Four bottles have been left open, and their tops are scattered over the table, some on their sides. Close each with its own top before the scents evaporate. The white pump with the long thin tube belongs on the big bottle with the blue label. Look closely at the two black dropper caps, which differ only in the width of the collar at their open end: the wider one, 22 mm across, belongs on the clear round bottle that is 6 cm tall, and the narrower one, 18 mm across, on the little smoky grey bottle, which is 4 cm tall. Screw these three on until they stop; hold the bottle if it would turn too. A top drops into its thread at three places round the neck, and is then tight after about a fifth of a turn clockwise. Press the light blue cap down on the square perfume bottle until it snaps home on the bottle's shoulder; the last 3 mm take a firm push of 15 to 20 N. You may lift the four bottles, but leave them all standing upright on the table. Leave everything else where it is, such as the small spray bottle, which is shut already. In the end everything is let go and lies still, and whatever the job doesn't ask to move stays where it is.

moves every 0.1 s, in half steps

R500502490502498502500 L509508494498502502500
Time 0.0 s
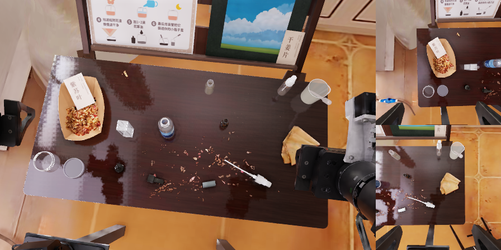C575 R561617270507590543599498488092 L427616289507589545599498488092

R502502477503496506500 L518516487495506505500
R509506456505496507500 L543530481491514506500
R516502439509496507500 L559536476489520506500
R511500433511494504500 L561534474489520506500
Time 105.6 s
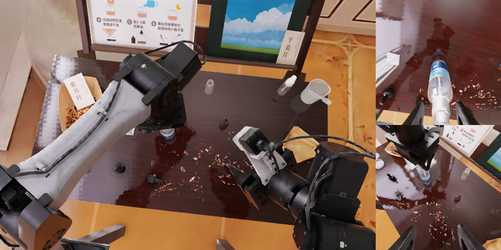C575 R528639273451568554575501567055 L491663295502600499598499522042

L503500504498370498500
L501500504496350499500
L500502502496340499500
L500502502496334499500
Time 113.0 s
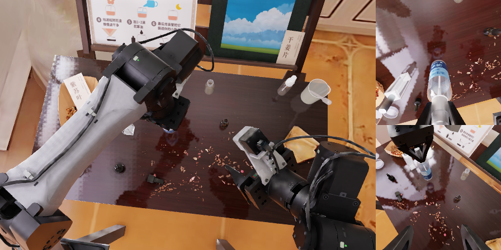C575 R528638273451567555574499567067 L492653296504600502591498458021

R470492505526492510509 L493490483488476488500
R460500505533490513500 L498468486492466477500
R455502509537490516500 L495450485495456470500
R456494517543488517500 L496432487496452464500
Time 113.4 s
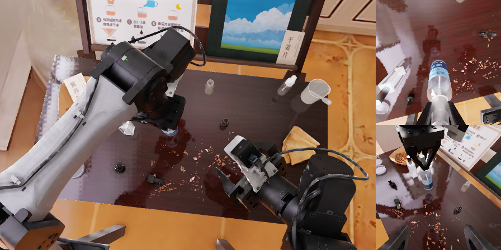C575 R523638273445556563571492570072 L491650294511599500595490470021

R457490523546488519500 L500428488496450462500
R458484525548486518500 L502434489493450461500
R457482523550484518500 L505442491492452461500
R457478523551484516500 L507444493491454459500
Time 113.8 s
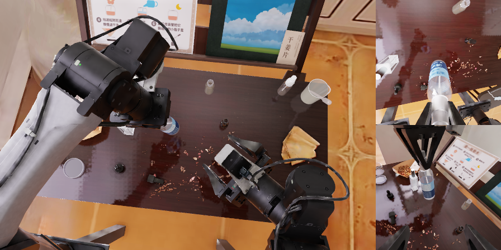C575 R517640275437538568567482572072 L489639291526597503596475491021

R457480523549482516500 L510440496491456459500
R461482523545482517500 L510442496491460459500
R473484519535486513500 L512456500492468467500
R472488515535486513500 L512470502493474471500
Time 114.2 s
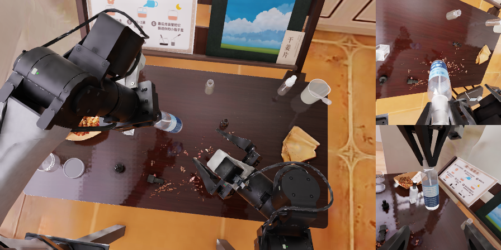C575 R512639278430521568563473573072 L488631290538592506592461509021

R471486509536484512500 L515480504493478473500
R473492507530486509500 L513486506496482476500
R480496503524490508500 L511488508499486480500
R486494500521492507500 L512490510501490484500
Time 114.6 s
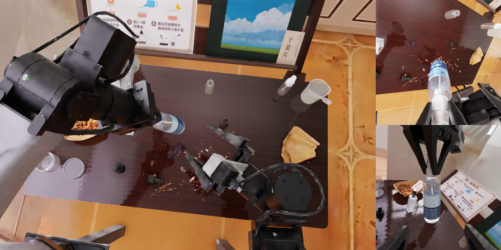C575 R508638280425509565559464573072 L489630289543590506589457517021

R488508498515494506500 L512496512502492486500
R489514496509496505500 L510496513502494488500
R496512499505500503500 L508496513503496491500
R505512503504504501500 L506496513505496493500
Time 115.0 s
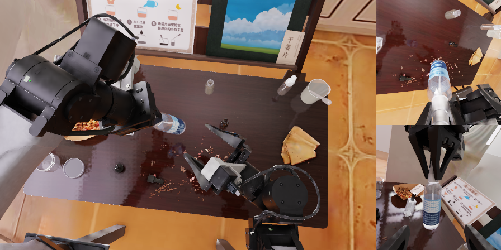C575 R507638280423503564557460571072 L489631289543590506588456518021

R507516505500506502500 L506498513505498495500
R507520503496506503500 L506498513505496495500
R504520501494506503500 L506498513503496495500
R506520501494506503500 L506498513503496495500
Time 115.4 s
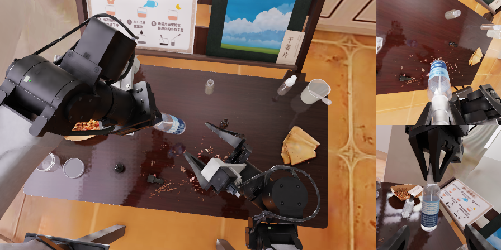C575 R507638280423502564557458570072 L489631289543590506588456518021

R506522501492506503500 L504496513505496495500
R506524501490506502500 L506496513505496495500
R504524501490506502500 L506496513505496495500
R504524501490506502500 L506498513503496495500
R507524503490506502500 L504496513503496495500
R507524503490506502500 L504496513503496495500
R507524503490506502500 L506496513505496495500
R504524501490506502500 L506496513503496495500
R506524501490506502500 L506496513503496495500
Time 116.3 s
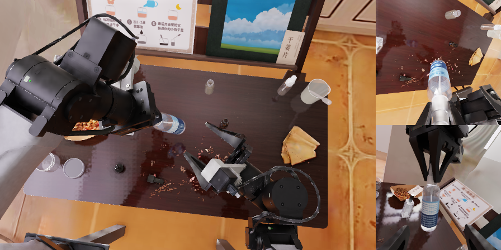C575 R507638280423501564557457570072 L489631289543590506588456518021

R506522501490506502500 L506496513505496495500
R504522501490506502500 L506496513505496495500
R504522501490504502500 L506496513503496495500
R504522501490506502500 L504496513503496495500
R504520501492506501500 L506496513503496495500
R504522501490506502500 L506496513503496495500
R507520503492506501500 L506496513503496495500
R507520503492506501500 L506496513503496495500
R507520503492506501500 L506496513503496495500
R505520503492506501500 L506496513503498495500
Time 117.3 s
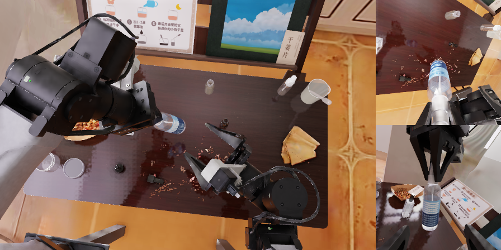C575 R507638280423502564557458570072 L489631289543590507588456518021

R504520501492504501500 L506498511503498495500
R505516503492504503500 L504498510
R505514503494504503500 L503498508
R505512503494504503500 L503500506
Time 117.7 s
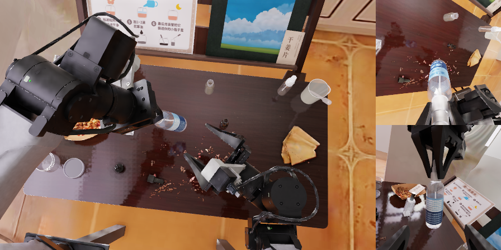C575 R507639280423503564558459571072 L489631290544589508588455518021

R504508501496504501500 L501500506
R504506501 L501500506
R502506502 L501500504
R502506502 L501500504
R502506502 L501500504
R505506503 L501500504
R505506503 L501500504
R505506503 L501500504
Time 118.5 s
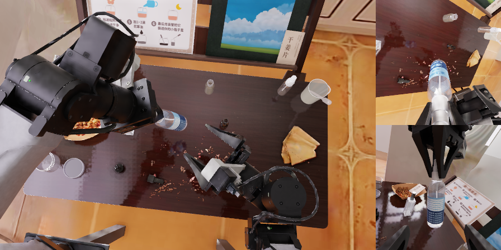C575 R507640280423503564558459571072 L489631291544589508587455518021

R505506503
R505506503
R505506503
R504506501
R498508511496506503500
R493508519496508503500
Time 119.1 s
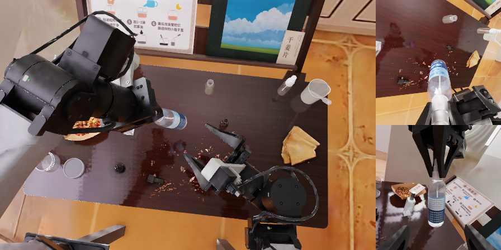C575 R507640281423503564558460571072 L489631291545589509587455518021

R476496540501510504500
R461478557507508503500
R469464556511508504500
R470458562515510504500
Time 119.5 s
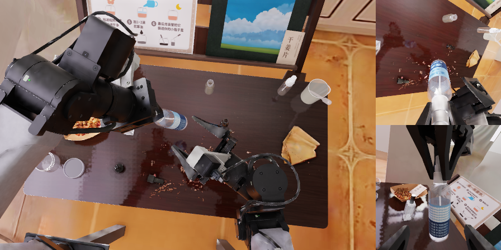C575 R500641286423504564558461572072 L489631291545589508587454518021

R471468556513512504500
R469478548509508505500
R475480545507510505500
R481476542509510505500
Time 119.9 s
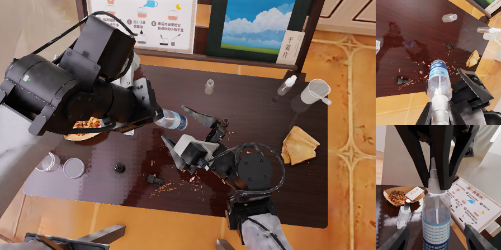C575 R495642291424504565558461571072 L489631291545589508587454518021

R480476540509508505500
R487476533509508505500
R494484523507506503500
R494488515504504501500
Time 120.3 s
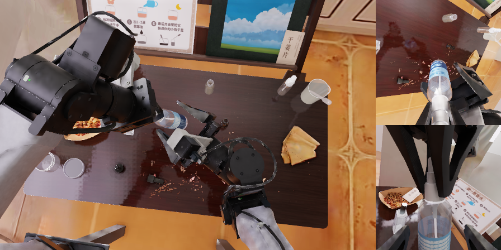C575 R493642293424503565559461570072 L489631291545589508587454518021

R494492511
R493496509502502502500
R493502507500502500500
R495500507
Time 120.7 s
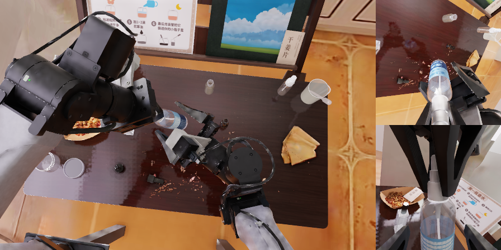C575 R492643293424504565559461571072 L489631291545589508587454518021

R495498507
R497498509
R499498508
R500498510
R499498508
R499498508
R499498508
R499498508
R499498508
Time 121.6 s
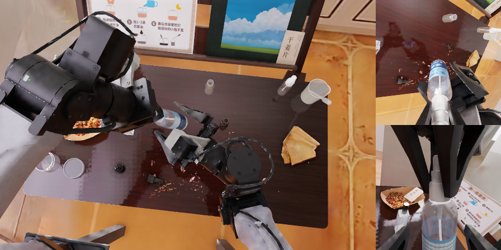C575 R491643293424504565559461571072 L489631291545589508587454518021

R499498508
R499494506
R501492506
R501488504
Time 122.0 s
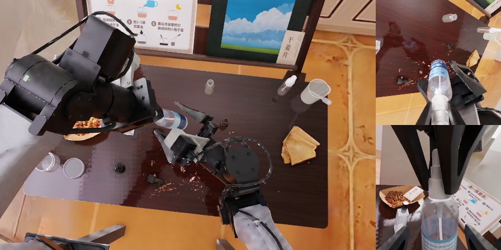C575 R491644294425505566559462571072 L489631291545589508587454518021

R501490504
R501490504504500501494
R499490504504500501494
R501490504504500501488
R501490504504500501488
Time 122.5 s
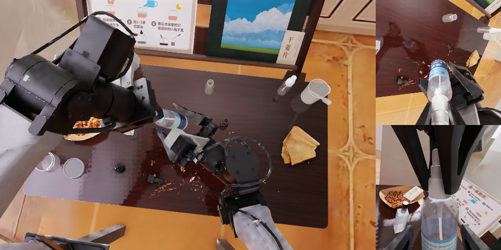C575 R491644294425505566559462571060 L489631291545589508587454518021

R501488504504500501488
R501490504504500501488
R501490504504500501488
R501490504504500501488
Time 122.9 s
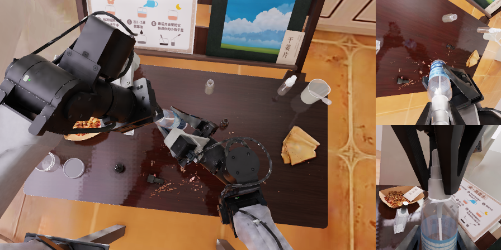C575 R491644294425505566559462571042 L489631291545589508587454518021

R501490504504500501488
R500490502504500501488
R498490502502498502488
R498490500502498502494
